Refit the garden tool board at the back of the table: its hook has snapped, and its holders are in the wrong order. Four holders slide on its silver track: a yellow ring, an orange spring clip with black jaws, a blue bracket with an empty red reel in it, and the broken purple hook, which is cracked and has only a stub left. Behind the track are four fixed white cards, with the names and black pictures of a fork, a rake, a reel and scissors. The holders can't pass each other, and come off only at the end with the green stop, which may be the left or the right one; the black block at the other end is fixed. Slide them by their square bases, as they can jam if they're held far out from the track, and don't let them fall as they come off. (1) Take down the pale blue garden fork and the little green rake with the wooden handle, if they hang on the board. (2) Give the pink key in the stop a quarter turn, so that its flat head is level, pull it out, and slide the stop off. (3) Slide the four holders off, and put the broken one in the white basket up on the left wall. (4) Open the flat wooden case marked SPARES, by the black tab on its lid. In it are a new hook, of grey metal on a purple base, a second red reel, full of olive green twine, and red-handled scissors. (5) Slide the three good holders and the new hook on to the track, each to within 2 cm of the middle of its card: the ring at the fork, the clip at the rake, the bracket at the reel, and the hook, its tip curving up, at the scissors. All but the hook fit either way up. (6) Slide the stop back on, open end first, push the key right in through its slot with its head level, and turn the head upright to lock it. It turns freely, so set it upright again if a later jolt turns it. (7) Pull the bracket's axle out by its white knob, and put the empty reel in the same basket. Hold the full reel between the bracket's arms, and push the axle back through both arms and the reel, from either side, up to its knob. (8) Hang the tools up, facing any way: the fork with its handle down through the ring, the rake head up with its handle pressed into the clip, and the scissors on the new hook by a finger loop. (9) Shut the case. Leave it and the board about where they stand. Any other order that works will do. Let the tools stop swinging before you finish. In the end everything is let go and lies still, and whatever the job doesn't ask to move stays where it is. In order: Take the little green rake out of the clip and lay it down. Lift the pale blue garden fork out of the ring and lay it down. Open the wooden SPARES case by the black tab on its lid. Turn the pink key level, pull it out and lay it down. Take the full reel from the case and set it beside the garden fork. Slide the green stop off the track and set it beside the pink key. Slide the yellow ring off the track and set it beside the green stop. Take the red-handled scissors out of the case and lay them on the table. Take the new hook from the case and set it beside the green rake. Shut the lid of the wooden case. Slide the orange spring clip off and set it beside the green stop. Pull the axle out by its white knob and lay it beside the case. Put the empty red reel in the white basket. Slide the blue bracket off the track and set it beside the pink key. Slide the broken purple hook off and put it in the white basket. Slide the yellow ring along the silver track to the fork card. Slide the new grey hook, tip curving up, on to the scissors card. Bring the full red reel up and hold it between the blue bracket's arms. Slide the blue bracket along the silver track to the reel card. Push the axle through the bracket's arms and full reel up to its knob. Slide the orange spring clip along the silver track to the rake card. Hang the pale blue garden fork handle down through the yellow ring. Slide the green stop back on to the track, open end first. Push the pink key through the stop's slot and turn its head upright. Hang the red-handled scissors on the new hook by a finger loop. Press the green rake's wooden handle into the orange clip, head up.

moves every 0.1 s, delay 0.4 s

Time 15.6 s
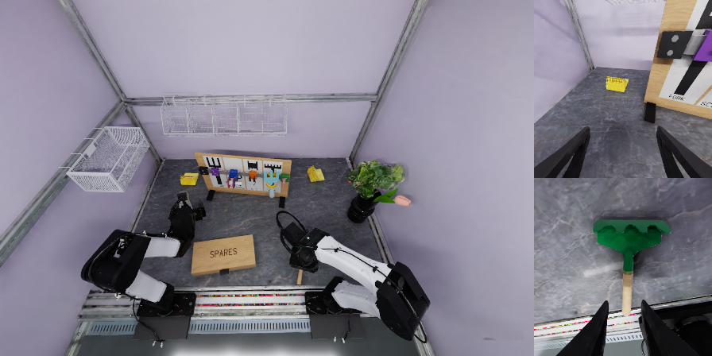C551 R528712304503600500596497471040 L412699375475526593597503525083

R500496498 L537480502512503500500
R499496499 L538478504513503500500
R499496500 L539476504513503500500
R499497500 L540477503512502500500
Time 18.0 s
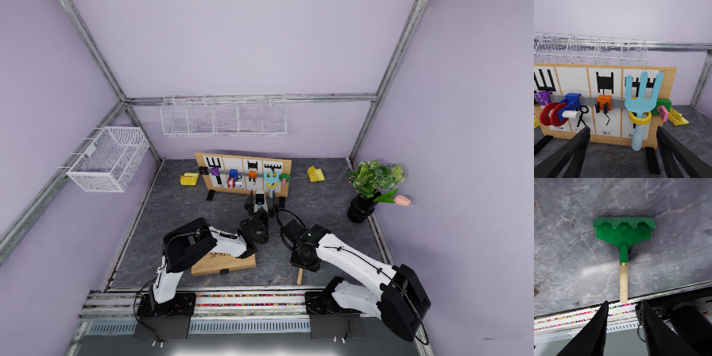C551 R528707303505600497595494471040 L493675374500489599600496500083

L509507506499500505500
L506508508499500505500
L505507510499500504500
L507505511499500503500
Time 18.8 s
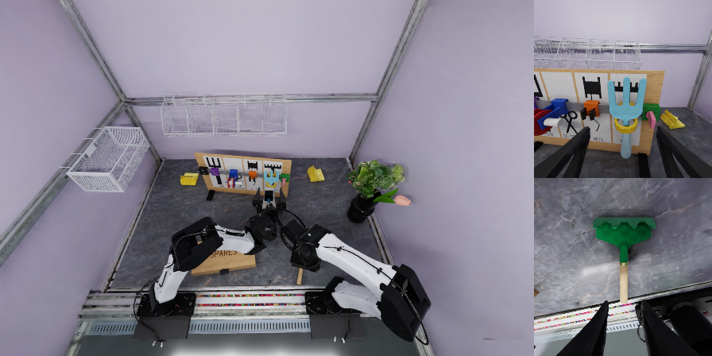C551 R528707303505600497595494471040 L500674376500488599600497499083

L506507505499501503500
L506507505499502503500
L505506505
L504506504
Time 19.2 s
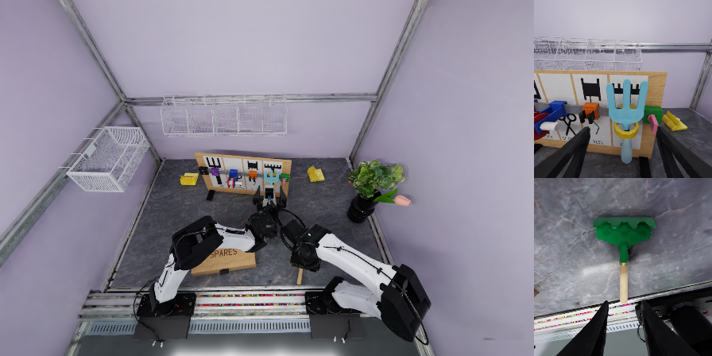C551 R528707303505600497595494471040 L500673378499488599600498500083

L502503503
L501501502
hold
hold
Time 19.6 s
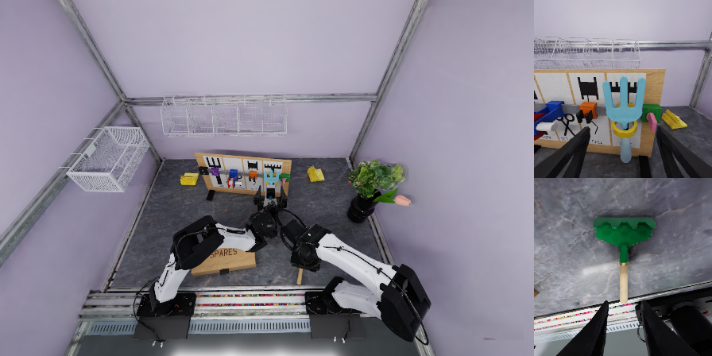C551 R528707303505600497595494471040 L501674379501489599600500499083

hold
hold
L500498508
L500498515500501499500
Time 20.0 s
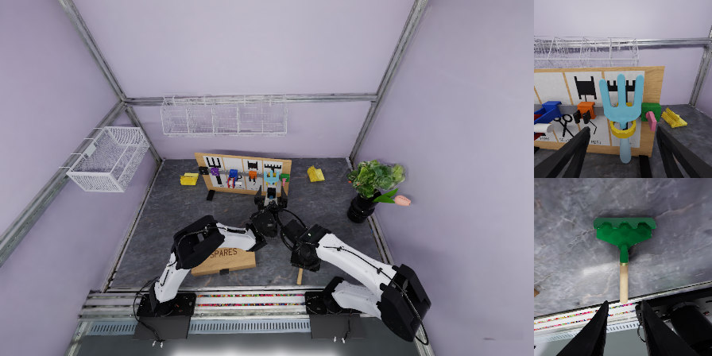C551 R528707303505600497595494471040 L502675380502489599600501498083

L500498519
L500500513
L502502510
L504502508
L504501509499503500500
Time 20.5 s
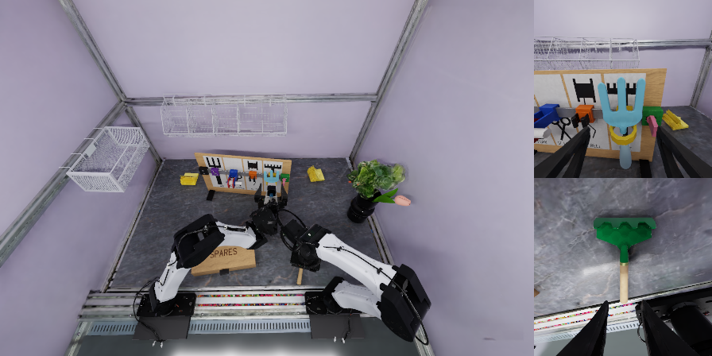C551 R528707303505600497595494471040 L501674383501489599600500499083

L501500509
L501500509
L502499508
L502498507
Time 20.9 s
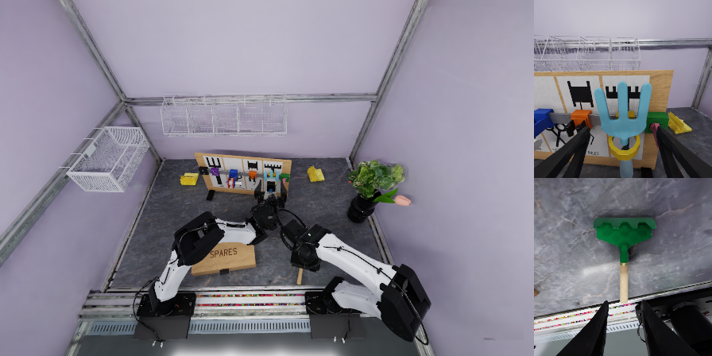C551 R528707303505600497595494471040 L502674386502489599600500498083

L502500504
L501502502
L501502500
hold
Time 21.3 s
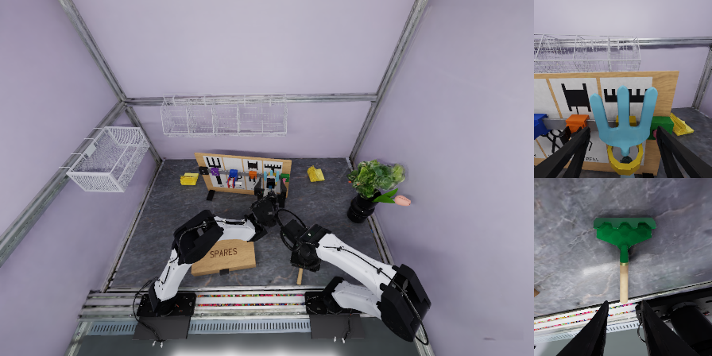C551 R528707303505600497595494471040 L502674390503489599600501497083

hold
hold
L500501500500501499494
L501501500500501499494
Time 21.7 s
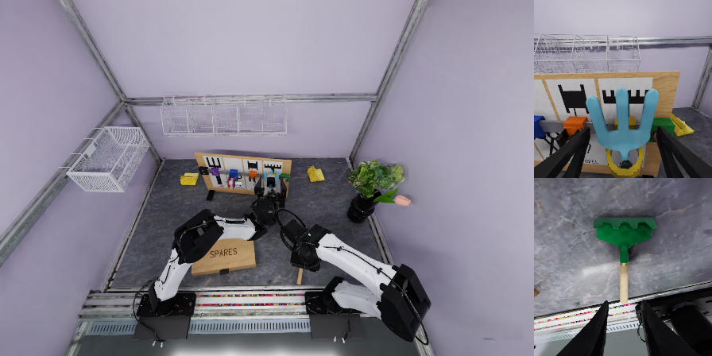C551 R528707303505600497595494471040 L502674390504490599600501496083

L500501500500500499488
L500501500500500500488
L499500500500500500488
L499499500500500500488
L499499500500500500488
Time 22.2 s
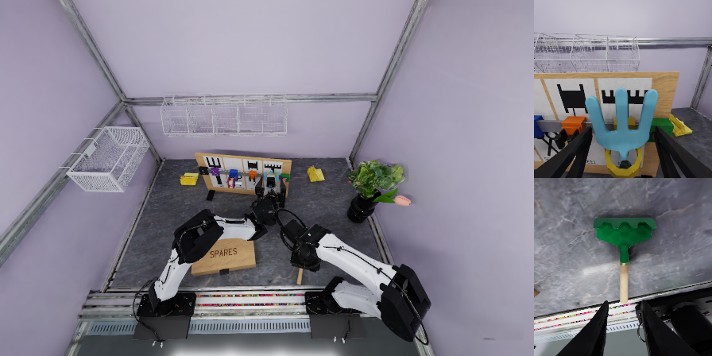C551 R528707303505600497595494471040 L502674390504490599600500496075

L499499500500500500494
L499499500500500500494
L499499500500500500494
L499499500500500500504
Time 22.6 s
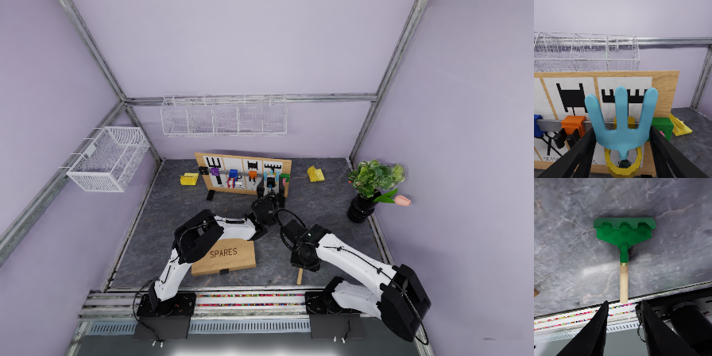C551 R528707303505600497595494471040 L502674390504490599600500496065

L499499499
L500499499
L499492505494500501500
L499485511487500502500
L499475514484500502500
L498467513485500502500
L498460506490500501500
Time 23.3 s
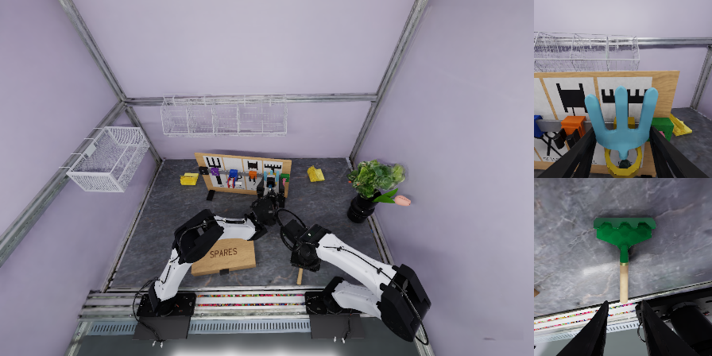C551 R528707303505600497595494471040 L502674391505490599600500495065

L499457500494501501500
L499455497497501501500
L498451496
L497444496
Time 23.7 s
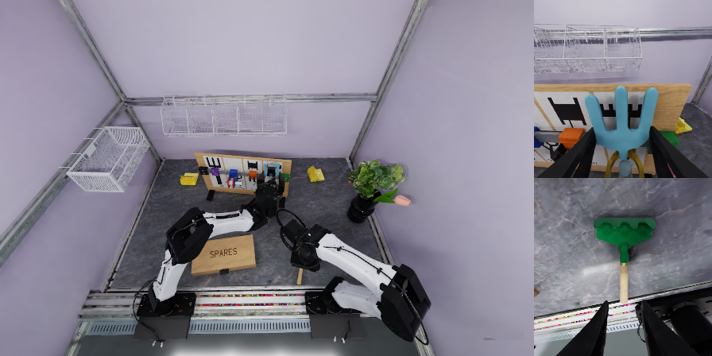C551 R528707303505600497595494471040 L502669395504503600600501496065

L496438496
L495434495501499497500
L494434495
L483448484496500499500
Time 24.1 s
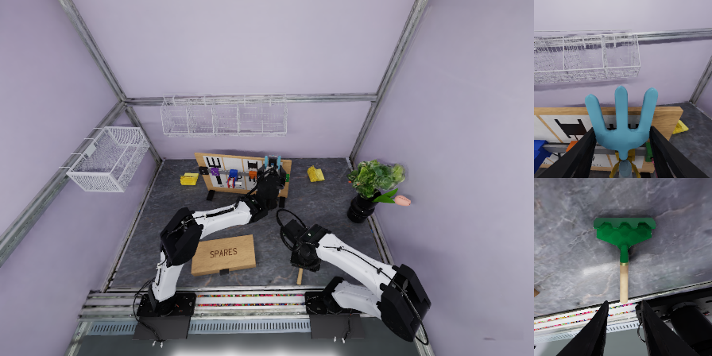C551 R528707303505600497595494471040 L503660395505508600600504495065

L472462473490500500500
L471475471489500501500
L469483468487501501500
L469492467485501501500
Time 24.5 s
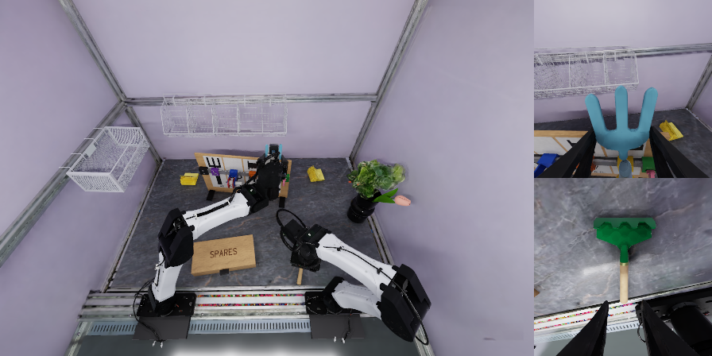C551 R528707303505600497595494471040 L503645396505509599600503495065

L469497466483501502500
L464501465482501502500
L461503466482501502500
L462502469484501502500
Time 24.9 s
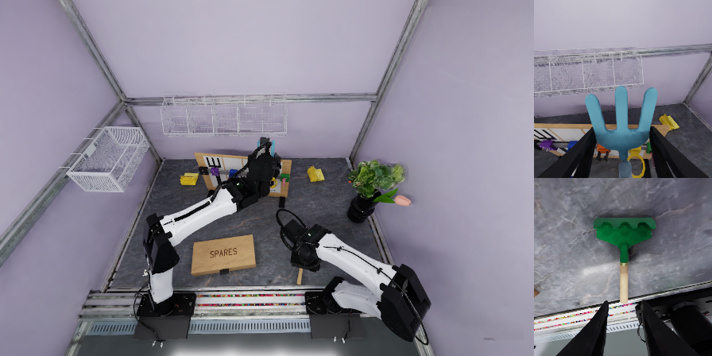C551 R528707303505600497595494471040 L495638388506520598600503493065

L460508475484500502500
L460517478484501502500
L460525481483501503500
L460529482484501503500
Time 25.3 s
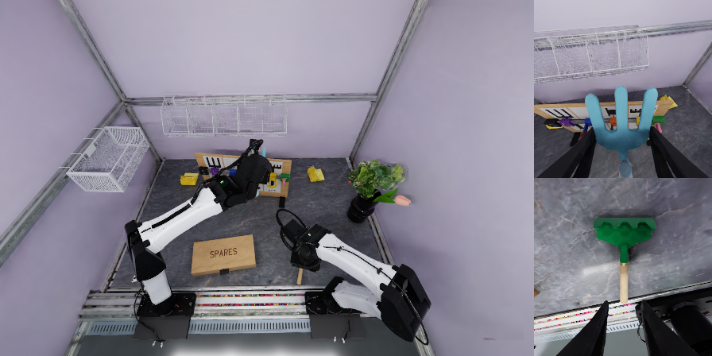C551 R528707303505600497595494471040 L486639379507537592599505490065

L463527484485502502500
L464527484486502502500
L474516487490502501500
L475515487490503501500
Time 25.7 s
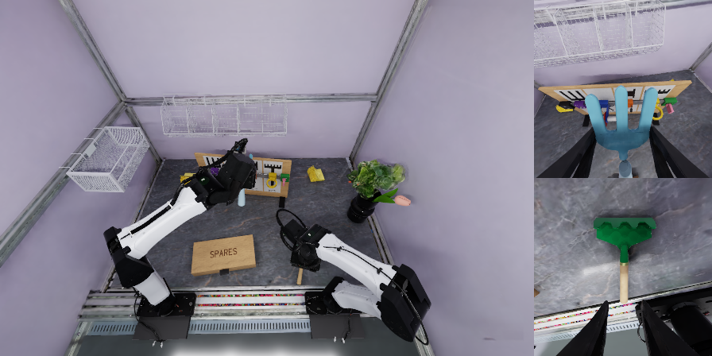C551 R528707303505600497595494471040 L474645373506553585599506489065

L474517487490503501500
L466523487488503502500
L473516489491503502500
L475516488491504502500
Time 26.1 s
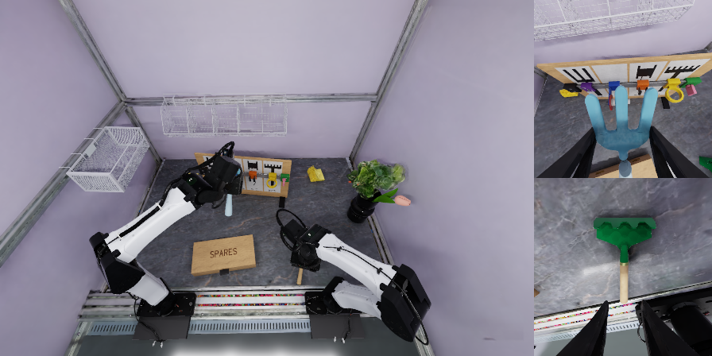C551 R528707303505600497595494471040 L463654370505565576599506489065

L475517487490505502500
L468522486488505503500
L475516488491504503500
L476517488491505503500
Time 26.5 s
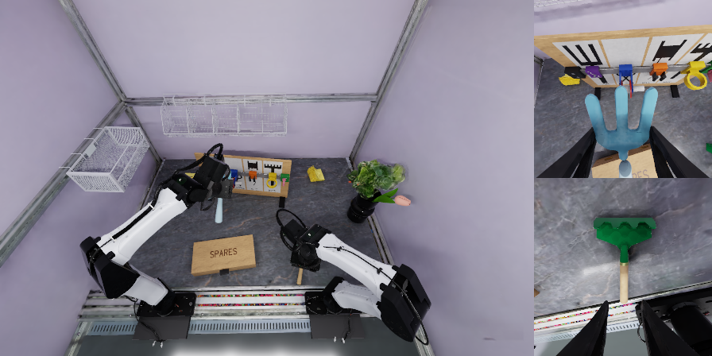C551 R528707303505600497595494471040 L453662367504575567599505488065

L475519487490505503500
L468523486488505503500
L475516488491505503500
L478518489491506503500
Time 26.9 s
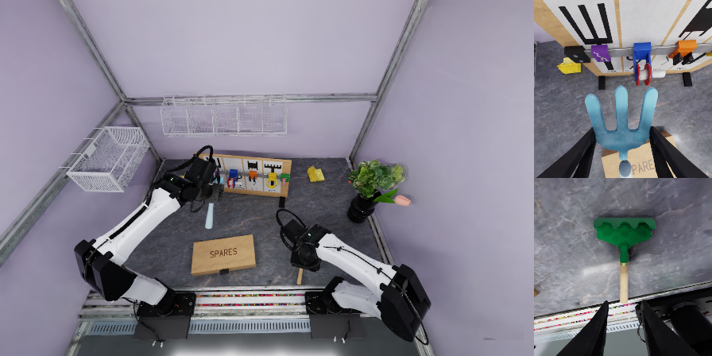C551 R528707303505600497595494471040 L444669365503582557599505487065

L478521491490506503500
L471528492487505503500
L478522493490505503500
L483528497488506503500
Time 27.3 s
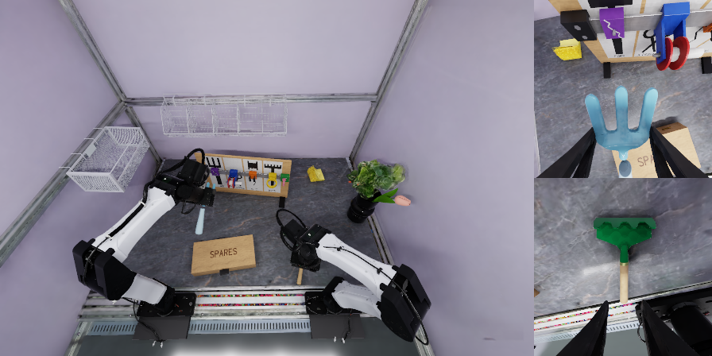C551 R528707303505600497595494471040 L434676362502589546599505486065

L485533500487507503500
L480540504485506504500
L484530503489505503500
L486528504489505503500
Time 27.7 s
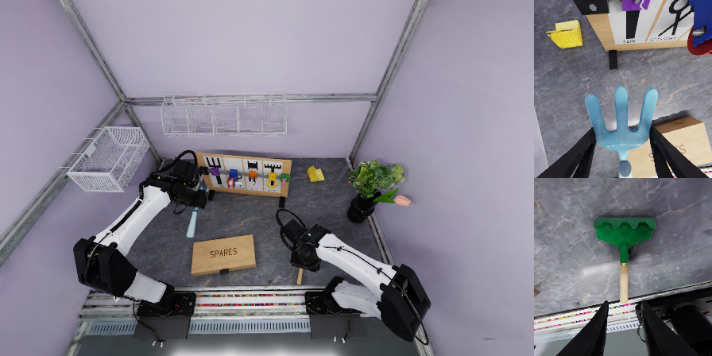C551 R528707303505600497595494471040 L426682361502593538599505485065

L487527506489506502500
L482534510487505503500
L486525508490505503500
L486524508491505502500
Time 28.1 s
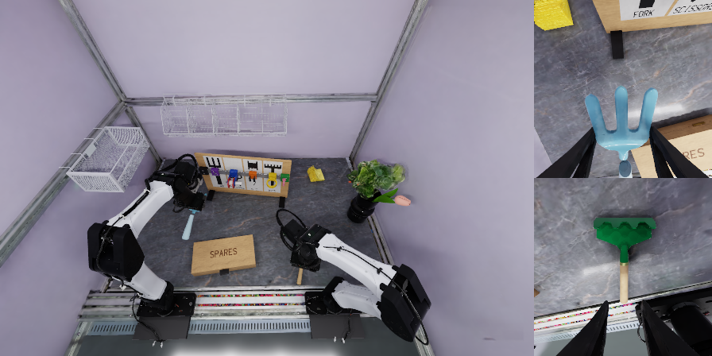C551 R528707303505600497595494471040 L420693363500597524598504482065

L487524510491505502500
L484528512489504502500
L487524507490504502500
L492521500493504502500
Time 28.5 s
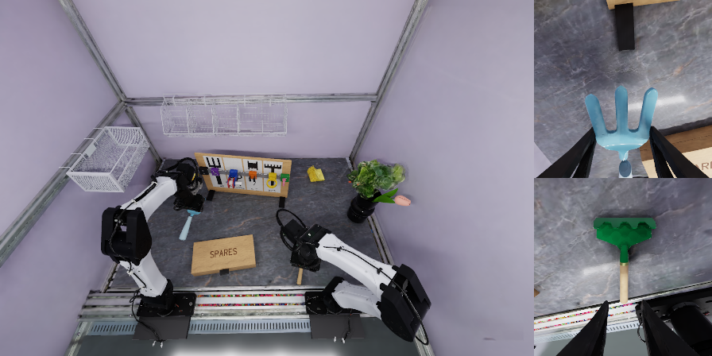C551 R528707303505600497595494471040 L415703365499599512598504480065

L497516497496504502500
L499516498498504501500
L499520496497503501500
L498521494496503501500
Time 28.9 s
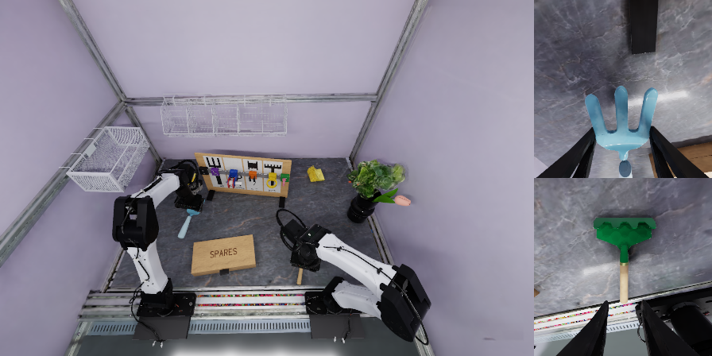C551 R528707303505600497595494471040 L410712370498600503598503479065

L498515495497502501500
L499512495497502501500
L499512495498502501500
L499514494497502501500
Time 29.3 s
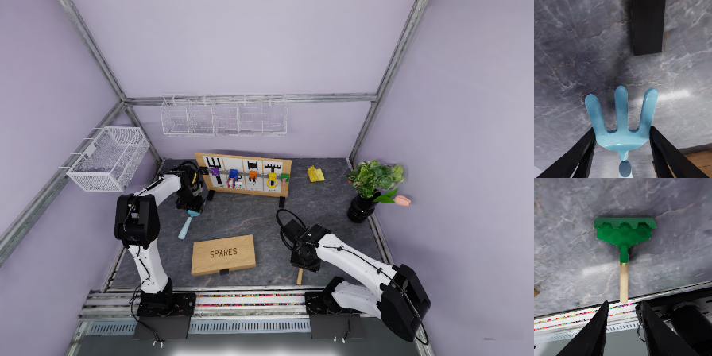C551 R528707303505600497595494471040 L410716370498600503597503477065

L499516493496502501500
L499515494496502501500
L499512494497502501500
L499508493497502501500
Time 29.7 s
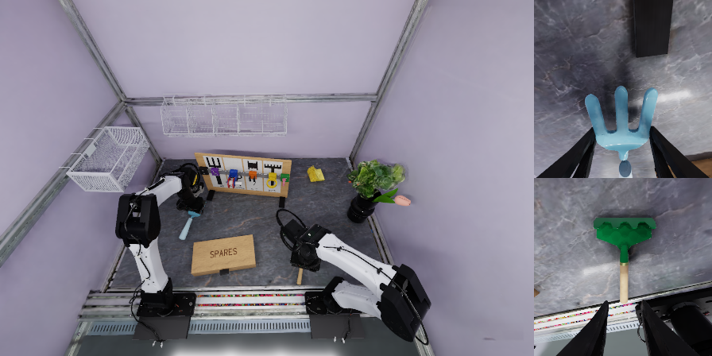C551 R528707303505600497595494471040 L410718371498600504597503477065

L499506493497502501500
L499505493497502501500
L499505492497502501500
L499505492496502501500
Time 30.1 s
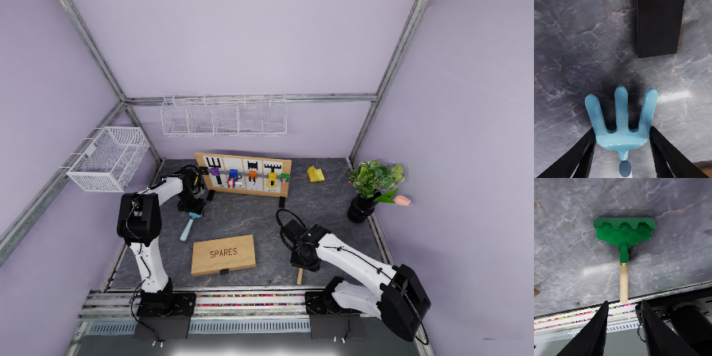C551 R528707303505600497595494471040 L410721371498600503597503477065

L499504493497502501500
L499502495497502501500
L499502496
L499502496
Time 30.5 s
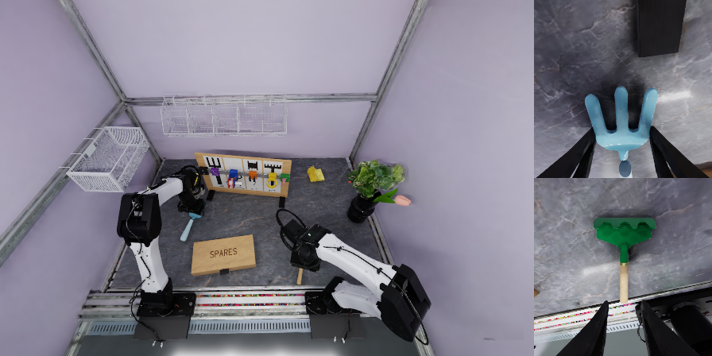C551 R528707303505600497595494471040 L410722370498600503597503477065

hold
hold
hold
R498496511505503506526 L500500499500500501518
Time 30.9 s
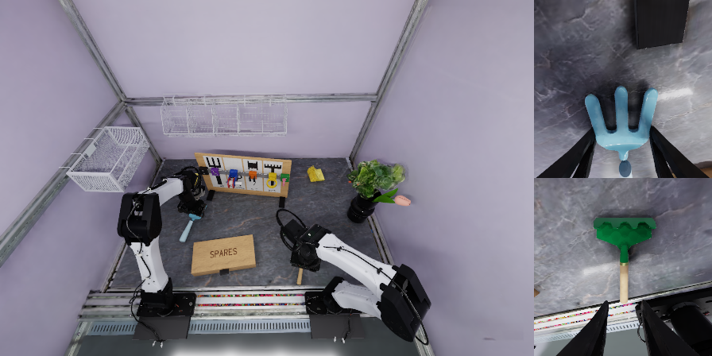C551 R528707303505600497595494471040 L410723369498600501597502475065

R497491521510506511526 L500500499500500501518
R495487530514508516514 L500490499500500500512
R493486533516507518500 L501481501
R491488531515506518500 L503467498
R490490530514505518500 L507454499505499500500
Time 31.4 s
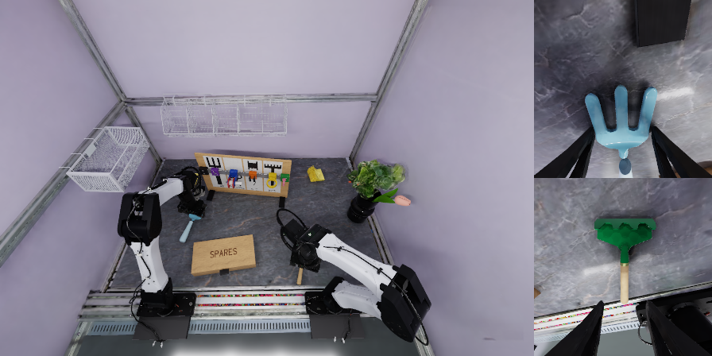C551 R528707305503600499595497469059 L410723369498600501597503475076

R491493522511503514500 L507455499506498500500
R491493521511502513500 L514460490509496500500
R491492521511502513500 L521470482511494499500
R492492523512503513500 L526478472511493499500
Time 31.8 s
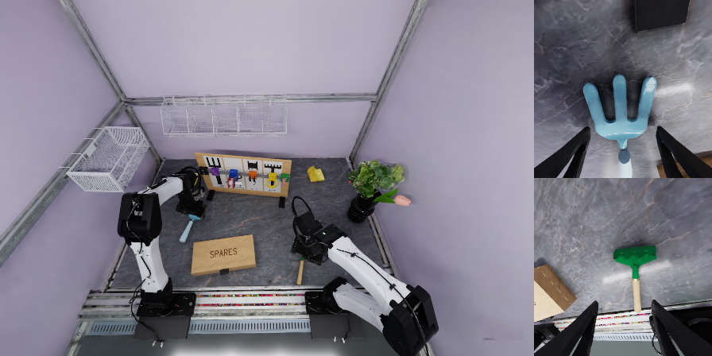C551 R527702315488598514589517459066 L410720367497600496597502475082

R492490524512504514500 L527481471512492499494
R491490525513504514500 L527482477514490499494
R491488526513504514500 L526482479515489498488
R491488526514504515500 L526483479516489498488
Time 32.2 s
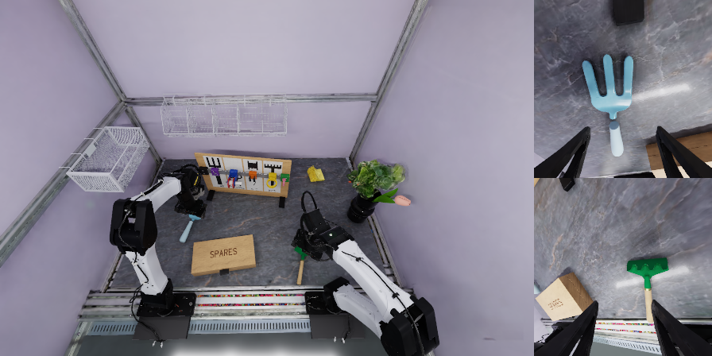C551 R526700321477594525584532456066 L414712360497600499597503476082

R491486527514505515500 L526483479516488498488
R491486527514505515500 L527484478515488497489
R490484528515505516500 L526485478515488497493
R491483528515506516500 L525486476515487497500
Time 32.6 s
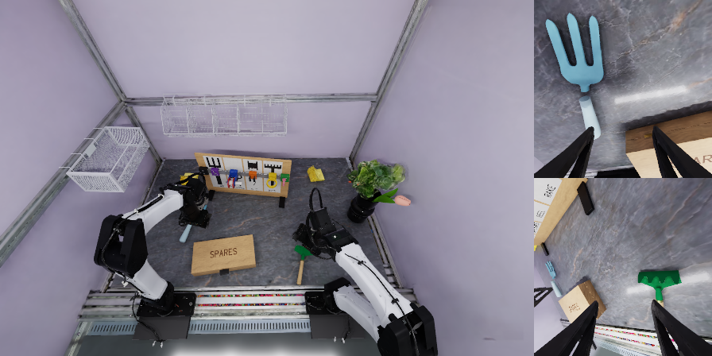C551 R525697328469588536577545455066 L423709347496600506598505479070

R491482528515506516500 L524487476515486497500
R491480529516506516500 L523488475515486496500
R492480529516506516500 L521490474514485496500
R493480529516506516500 L520491472514485496500
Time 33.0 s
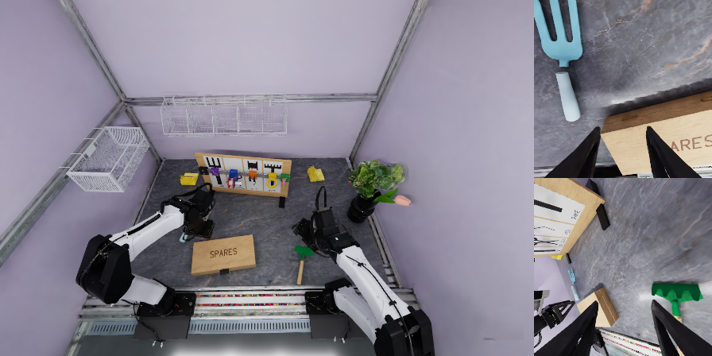C551 R524695335462580546568558455066 L431706336496599515598507484057

R493479529516506516500 L519492471514484496500
R493478529517506515500 L517494470514483496500
R493477528517506515500 L515495470514482496500
R495479522514504512500 L507495483511484496500
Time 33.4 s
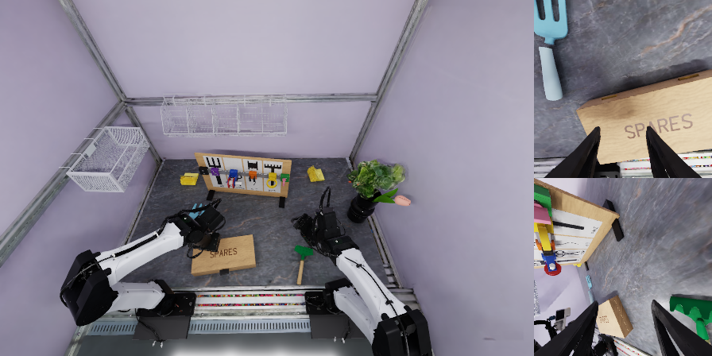C551 R523692341456569557556571457066 L440705324495597524599507489057

R495478522514504512500 L507494483511484495500
R496478523515504513500 L508495480512484496500
R496479524516505514500 L514496469513486496500
R497481518514504511500 L509497481510487496500
